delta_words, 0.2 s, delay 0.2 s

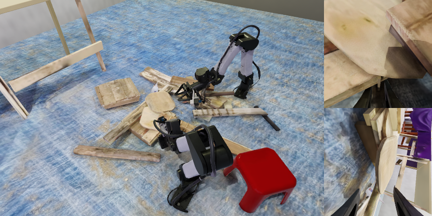R 96 757 857, -89 38 -26, -34 -92 -19, 55. L 1 820 607, -36 68 64, 87 0 49, 20. Camera 844, 0 70 71, 100 0 0

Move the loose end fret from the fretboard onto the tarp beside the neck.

R right 0 tipaway 0 open 1 L down 2 near 1 tipaway 0 close 20
